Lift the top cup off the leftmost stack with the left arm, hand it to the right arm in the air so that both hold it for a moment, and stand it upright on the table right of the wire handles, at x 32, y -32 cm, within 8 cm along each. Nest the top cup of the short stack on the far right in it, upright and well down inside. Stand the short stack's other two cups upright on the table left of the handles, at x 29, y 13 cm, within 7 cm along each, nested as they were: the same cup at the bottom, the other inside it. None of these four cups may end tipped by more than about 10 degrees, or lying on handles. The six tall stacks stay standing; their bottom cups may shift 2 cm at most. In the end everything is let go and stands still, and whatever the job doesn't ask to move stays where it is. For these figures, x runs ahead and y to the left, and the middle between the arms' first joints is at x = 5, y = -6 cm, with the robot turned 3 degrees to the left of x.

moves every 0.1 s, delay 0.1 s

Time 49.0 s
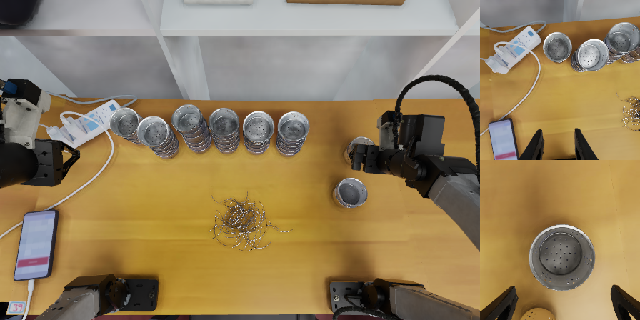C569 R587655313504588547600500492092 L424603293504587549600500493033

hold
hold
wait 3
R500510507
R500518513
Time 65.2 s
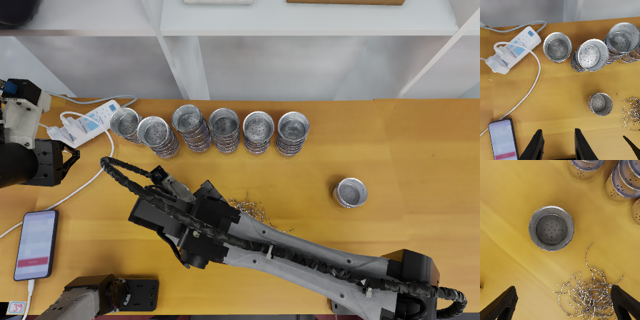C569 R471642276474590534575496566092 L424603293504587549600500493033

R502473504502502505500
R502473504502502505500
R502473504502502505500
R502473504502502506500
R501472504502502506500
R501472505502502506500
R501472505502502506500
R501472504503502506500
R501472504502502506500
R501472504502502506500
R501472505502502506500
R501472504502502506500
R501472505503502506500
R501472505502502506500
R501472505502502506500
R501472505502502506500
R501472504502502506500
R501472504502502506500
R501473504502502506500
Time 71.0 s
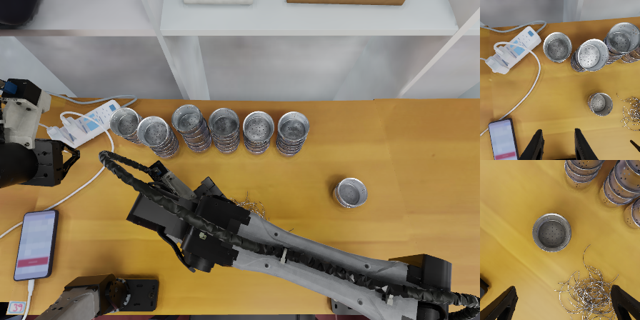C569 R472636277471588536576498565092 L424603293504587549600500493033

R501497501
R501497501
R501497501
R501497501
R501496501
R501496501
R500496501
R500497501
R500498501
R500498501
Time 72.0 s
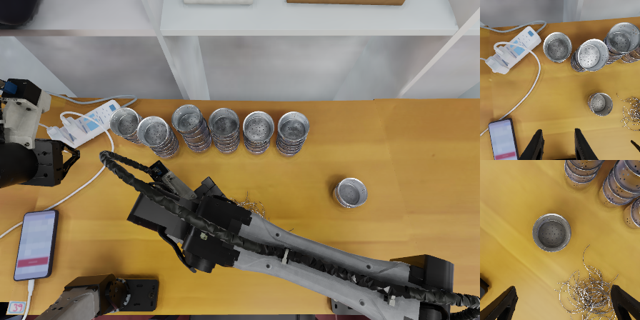C569 R472635277470588536576498565092 L424603293504587549600500493033

R500498501
R500498501
R500498501
R500498501
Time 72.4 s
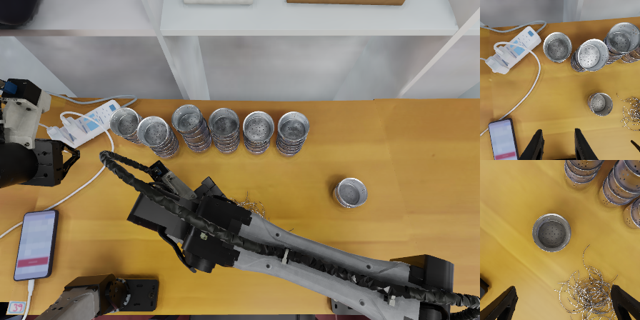C569 R472635277471588536576498565092 L424603293504587549600500493033

done
